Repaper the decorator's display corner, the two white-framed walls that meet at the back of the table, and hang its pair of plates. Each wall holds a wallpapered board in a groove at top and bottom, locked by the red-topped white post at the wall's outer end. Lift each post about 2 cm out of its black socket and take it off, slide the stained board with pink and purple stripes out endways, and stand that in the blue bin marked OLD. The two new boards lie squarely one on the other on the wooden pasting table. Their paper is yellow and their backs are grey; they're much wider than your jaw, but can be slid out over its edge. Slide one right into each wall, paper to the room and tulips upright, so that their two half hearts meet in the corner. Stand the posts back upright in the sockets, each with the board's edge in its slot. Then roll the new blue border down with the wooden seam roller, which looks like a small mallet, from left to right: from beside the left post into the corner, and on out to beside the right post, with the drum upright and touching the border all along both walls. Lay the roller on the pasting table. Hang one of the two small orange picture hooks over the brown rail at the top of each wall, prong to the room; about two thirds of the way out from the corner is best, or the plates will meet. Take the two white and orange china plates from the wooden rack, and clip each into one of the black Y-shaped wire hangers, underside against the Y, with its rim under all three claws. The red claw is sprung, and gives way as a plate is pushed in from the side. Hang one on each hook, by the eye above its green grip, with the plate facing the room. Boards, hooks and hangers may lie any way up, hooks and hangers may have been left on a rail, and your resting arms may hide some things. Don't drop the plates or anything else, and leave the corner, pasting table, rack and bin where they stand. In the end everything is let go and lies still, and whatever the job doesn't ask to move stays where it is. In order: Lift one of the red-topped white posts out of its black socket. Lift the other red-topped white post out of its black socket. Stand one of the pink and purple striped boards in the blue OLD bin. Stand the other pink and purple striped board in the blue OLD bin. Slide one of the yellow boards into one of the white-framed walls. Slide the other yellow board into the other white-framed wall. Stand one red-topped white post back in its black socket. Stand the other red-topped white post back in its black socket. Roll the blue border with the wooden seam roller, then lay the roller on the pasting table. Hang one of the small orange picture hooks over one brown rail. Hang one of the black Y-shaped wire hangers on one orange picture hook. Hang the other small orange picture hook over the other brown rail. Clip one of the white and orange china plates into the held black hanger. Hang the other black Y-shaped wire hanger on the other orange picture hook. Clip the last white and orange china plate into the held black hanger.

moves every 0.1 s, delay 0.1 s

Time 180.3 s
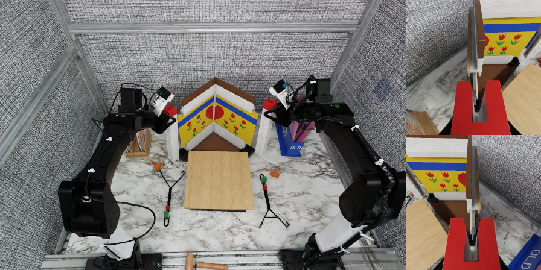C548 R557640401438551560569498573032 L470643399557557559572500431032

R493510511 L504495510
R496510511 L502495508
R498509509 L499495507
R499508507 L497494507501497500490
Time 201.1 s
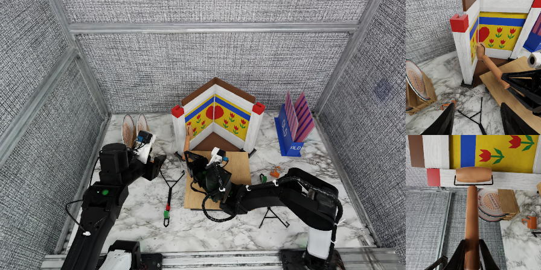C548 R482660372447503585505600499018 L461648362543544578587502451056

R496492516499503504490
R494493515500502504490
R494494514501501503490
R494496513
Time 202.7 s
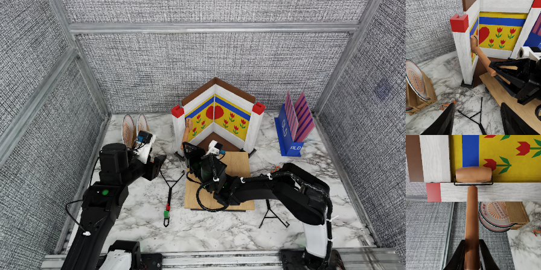C548 R481658380451502587500600498018 L461648362543544578587502451056

hold
hold
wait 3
R496496500502498500490
R493493501504496500490
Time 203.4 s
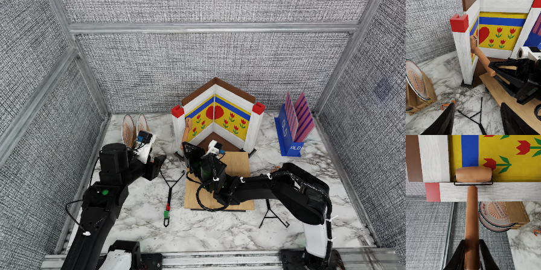C548 R480658381450502587500600498018 L461648362543544578587502451056

R492494502504495500490
R493495502504495500490
R495498501503497500490
R494500499501497500490
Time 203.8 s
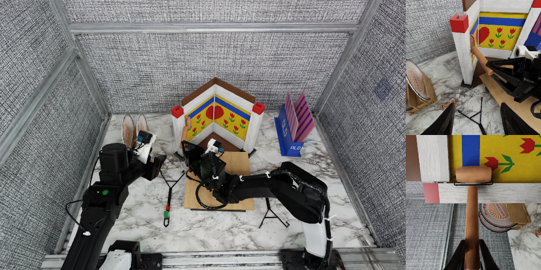C548 R479658382449501586501600499018 L461648362543544578587502451056

R495497499502497500490
R497495501503497500490
R501496508502498499490
R505498514502500499490
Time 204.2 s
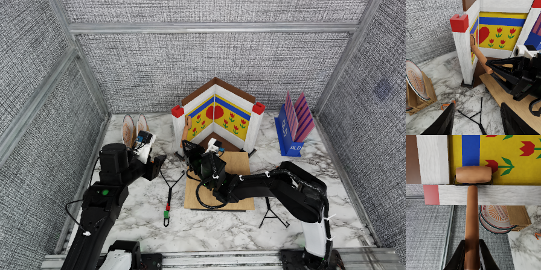C548 R480659383450501586501600499018 L461648362543544578587502451056

R508499519502501499490
R509500520501501498490
R510500521501501498490
R509500521501501498490
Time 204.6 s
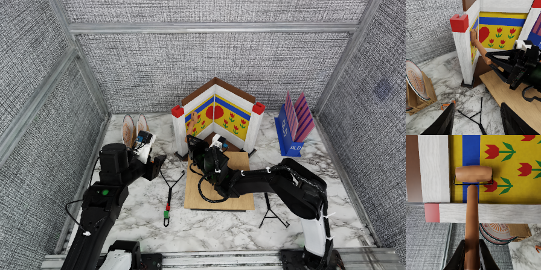C548 R485659390454501589501600500018 L461648362543544578587502451056

R509501520501501498490
R509501520501501498490
R508501520500501498490
R508501520500500498490
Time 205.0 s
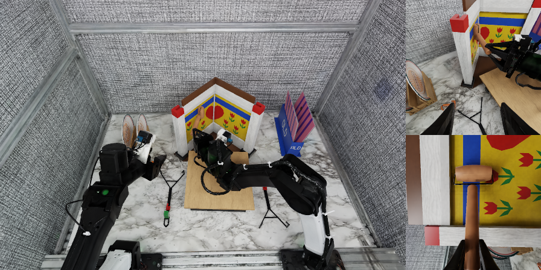C548 R490658399459500591500600500018 L461648362543544578587502451056

R508501520500501498490
R508501520500501498490
R507502519500500498490
R505502518500500498490
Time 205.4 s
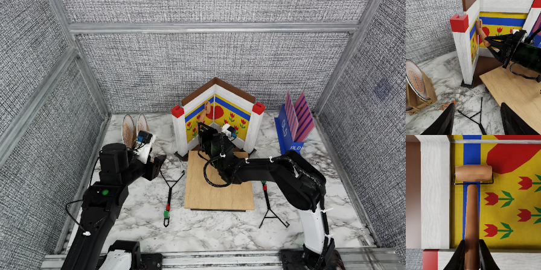C548 R496658407465501593501600500018 L461648362543544578587502451056

R504502515
R503501513501499498490
R501501510501499498490
R500501509501499498490
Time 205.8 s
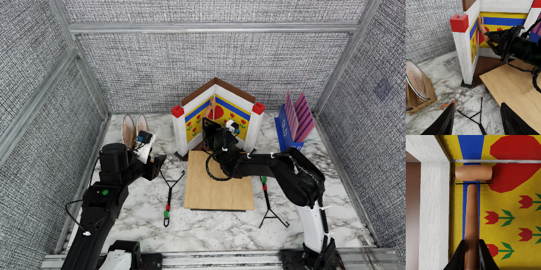C548 R500658413469500595501600500018 L461648362543544578587502451056

R502501507500500498490
R505500506500502498490
R507500504500502499490
R510500504501503499490
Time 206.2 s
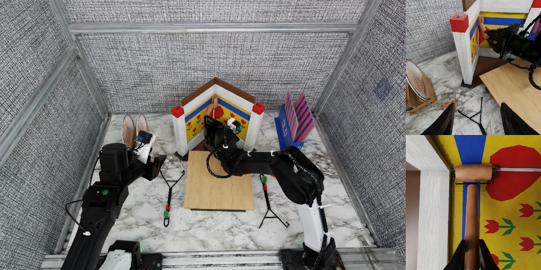C548 R501658416470500595501600500018 L461648362543544578587502451056

R511499504501504499490
R512499504501504499490
R509500504500502499490
R507501505500501500490
R512498504501503500490
R518495502501506499490
R523490502502507500490
R526486501503509501490
R530486499503509501490
R533485497503510501490
R536485493503510501490
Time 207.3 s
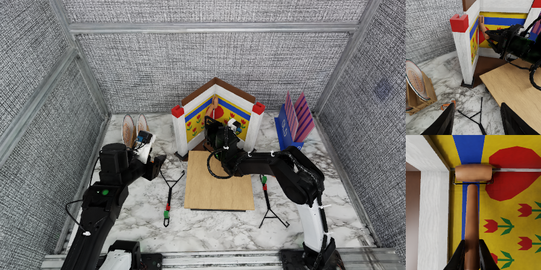C548 R502659415470500595500600500018 L461648362543544578587502451056

R537484492504510502490
R539484489504511502490
R541483487504511502490
R542483485504512502490
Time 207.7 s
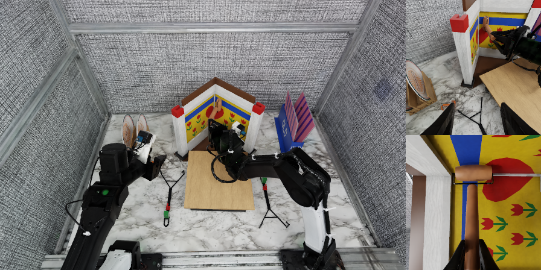C548 R507659411471500596501600500018 L461648362543544578587502451056

R543483483504511502490
R543483482504512502490
R544483482504512502490
R544483482504512502490
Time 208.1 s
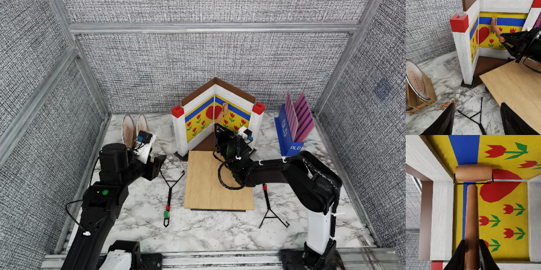C548 R513660405472501596501600499018 L461648362543544578587502451056

R544484482504512502490
R543485481504512502490
R543485481504512502490
R543486481504512502490
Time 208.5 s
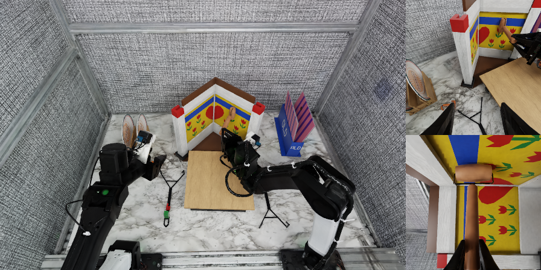C548 R520660399474502597502600499018 L461648362543544578587502451056

R543487482503513502490
R541487483503512502490
R538488484503511502490
R537489486503511502490
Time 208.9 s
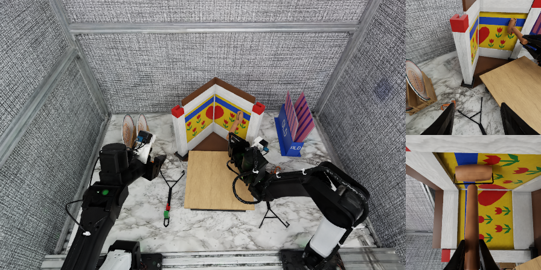C548 R526660393476502597502600498018 L461648362543544578587502451056

R535489488504512502490
R532490492503512502490
R530490494503511501490
R525492499502510501490
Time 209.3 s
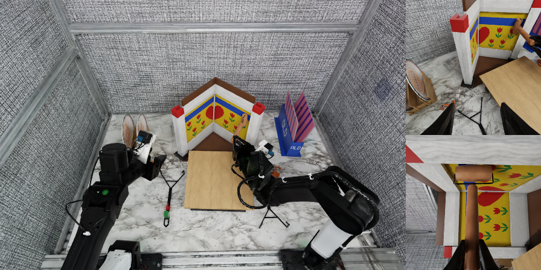C548 R530660389477502597502600499018 L461648362543544578587502451056

R521495503501509501490
R516493498502509501490
R513490492503510501490
R507490490503509501490
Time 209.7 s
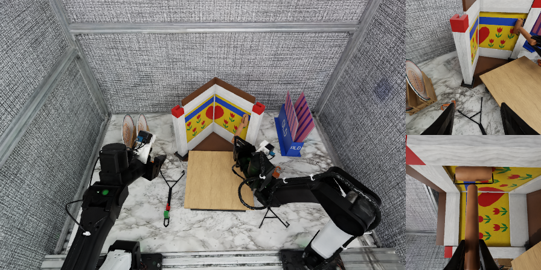C548 R531660389478502598502600499018 L461648362543544578587502451056

R502491489503507501490
R499491490503505501490
R497491491503503501490
R496492492502502501490
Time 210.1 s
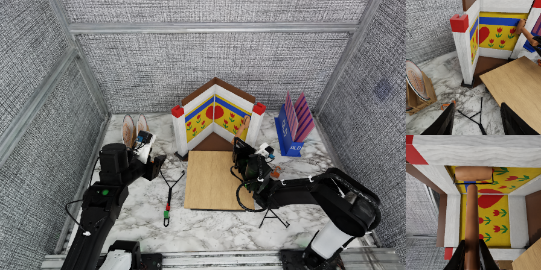C548 R530660387482502598502600499018 L461648362543544578587502451056

R496493494502501501490
R495494494
R494496493501499501490
R493497493
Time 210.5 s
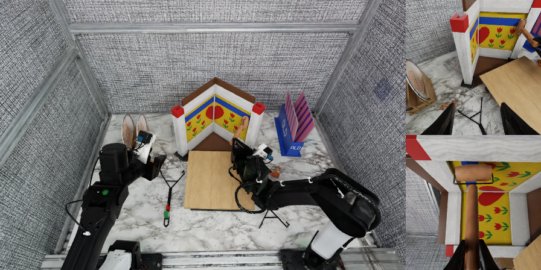C548 R528659386482501598501600499018 L461648362543544578587502451056

R495497495
R497497496
R499497497
R500498497
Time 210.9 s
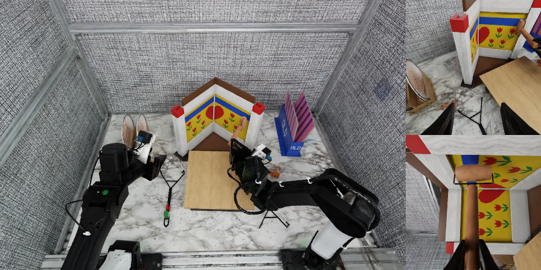C548 R527659385481501598501600499018 L461648362543544578587502451056

R500498497
R500498497
R500498498
R501498499
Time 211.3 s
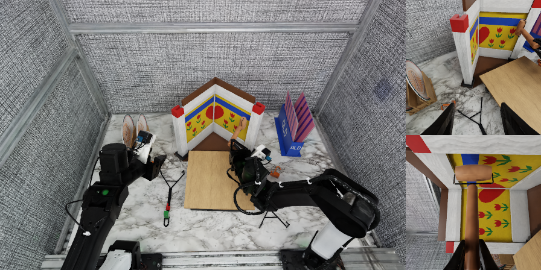C548 R527659384481501598501600499018 L461648362543544578587502451056

R501498499
hold
hold
hold
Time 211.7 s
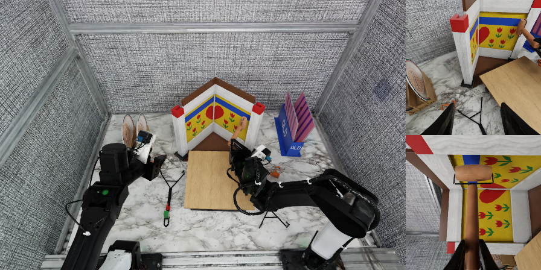C548 R527658384482500598500600500018 L461648362543544578587502451056

hold
R501505496497500494490
R501509493494500487490
R500514488491500480490
R500517484489500475490
R499519482488499472490
R499520482487499470490
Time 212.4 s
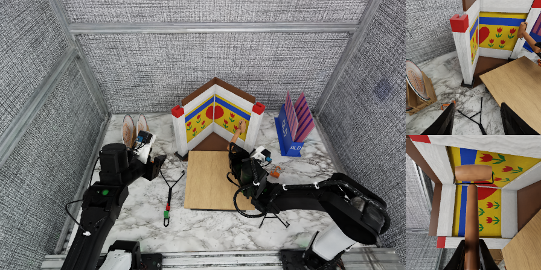C548 R525661380481509598515599493018 L461648362543544578587502451056

R499518482488500470490
R500516482488500470490
R501516481488500469490
R504516480488500469490
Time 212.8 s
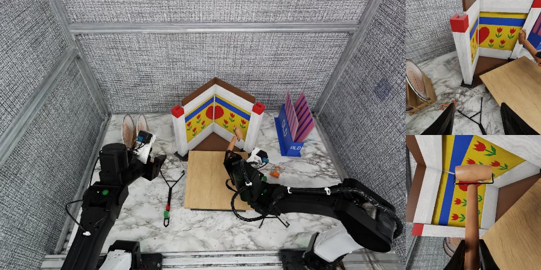C548 R522665375482524595539591485018 L461648362543544578587502451056

R505519480488500468490
R506522481488501467490
R507521481488501468490
R507520481488502469490
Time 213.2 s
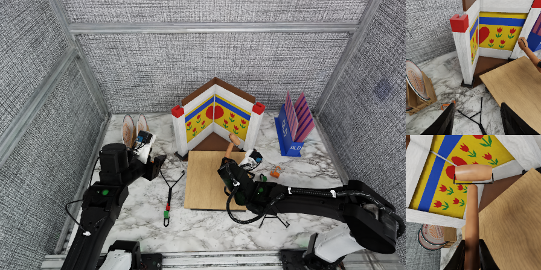C548 R518669369486537592561576478018 L461648362543544578587502451056

R508521480488502468490
R510520480488502467490
R511519480488501467490
R512518480489501467490
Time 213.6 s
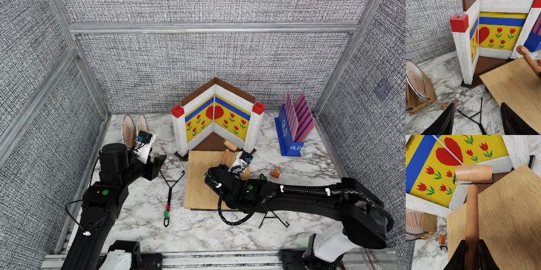C548 R515672363494549587578557474018 L461648362543544578587502451056

R513517479489501467490
R514516479489501466490
R515514479490501466490
R516511479490501465490
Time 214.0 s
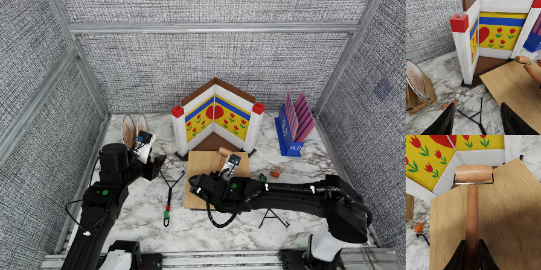C548 R511677357504558581590533472018 L461648362543544578587502451056

R514511483492501468490
R511511487494501472490
R512513492497501479490
R513513495499502484490
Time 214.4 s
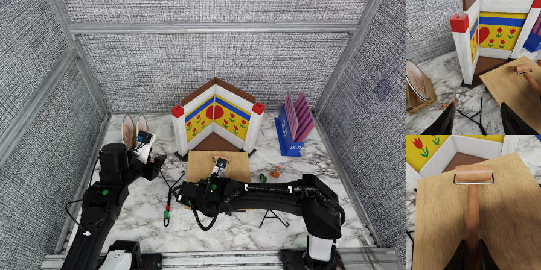C548 R508681352515563576596510472018 L461648362543544578587502451056

R513511498500502489490
R510509500501502491490
R509505501502501492490
R508506501502501493490
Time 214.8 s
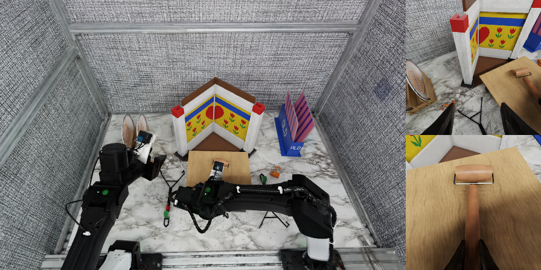C548 R508685351519563575596505472018 L461648362543544578587502451056

R507507502502501494490
R508508502502501494490
R510509501502501494490
R512510500501501493490
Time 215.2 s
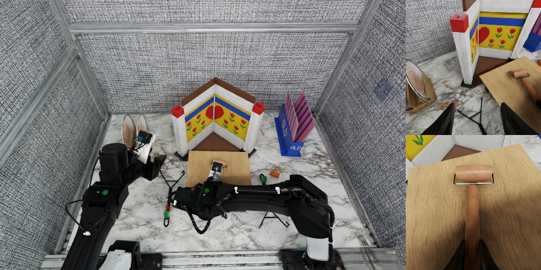C548 R507686351517563576596507472018 L461648362543544578587502451056

R514509499501501492490
R513506499501501491490
R514506499500501491490
R514505499500501491490
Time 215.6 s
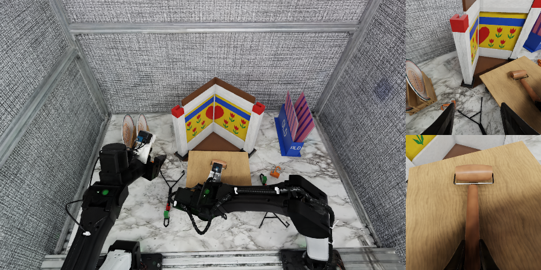C548 R506687351517563576596507473018 L461648362543544578587502451056

R514505500500501491490
R514505500500501491490
R514504500500501492490
R512504499500501493490
R509503499500501495490
R506502500500501497490
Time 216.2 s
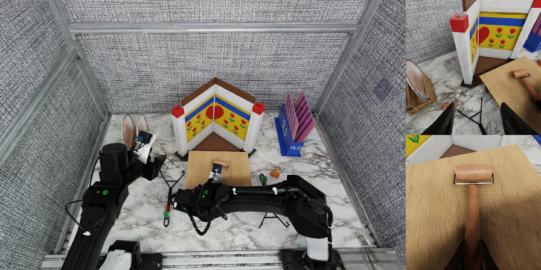C548 R508688351520562576596502472018 L461648362543544578587502451056

R504502500
hold
hold
hold
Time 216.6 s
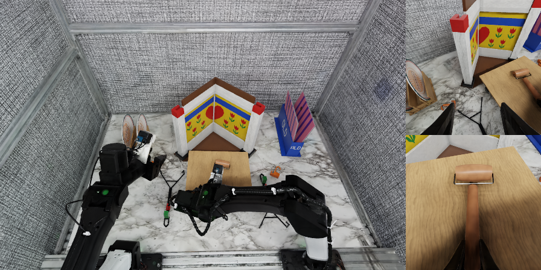C548 R510688351522561576596500472018 L461648362543544578587502451056

hold
R500500500499500500523
R500500499499500500523
R499500499499500500517
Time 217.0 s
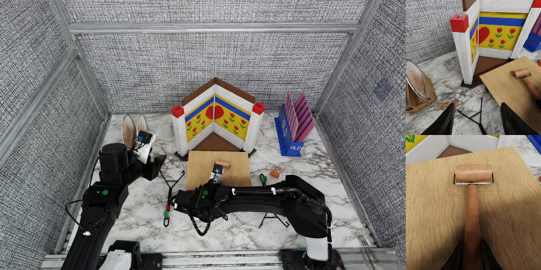C548 R510688351523561576596500472031 L461648362543544578587502451056

R498500499
R497500500
R497499500
R499494495499501500500
R502489490498501499500
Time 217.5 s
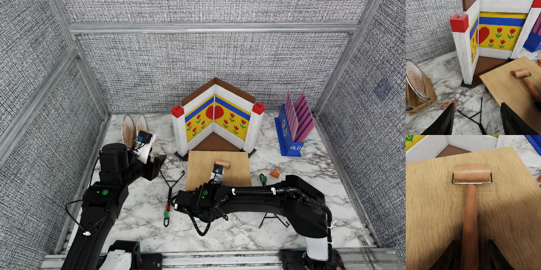C548 R510688351523561576596499472039 L461648362543544578587502451056

R497478483498500501500
R492469477499498503500
R491471480499491506500
R494476487498486507500
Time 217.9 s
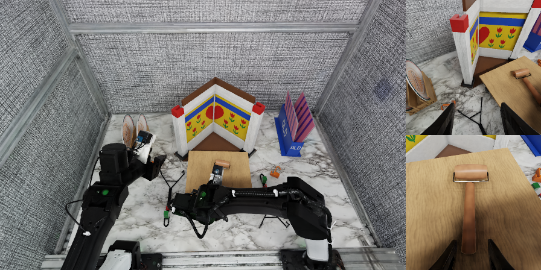C548 R509684346523562575596498472039 L461648362543544578587502451056

R513480500497482506500
R522483509496478506500
R516487511497483505500
R514488514498481505500
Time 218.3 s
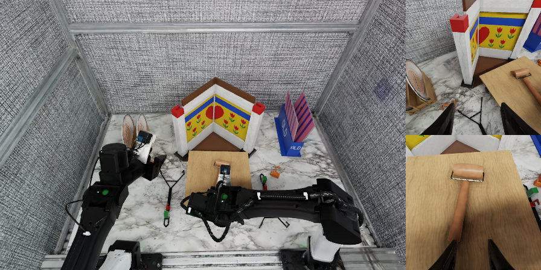C548 R517681344511566575599498486039 L461648362543544578587502451056

R512492514498477505500
R514496510498478503500
R516491513499478504500
R513490514499475504500
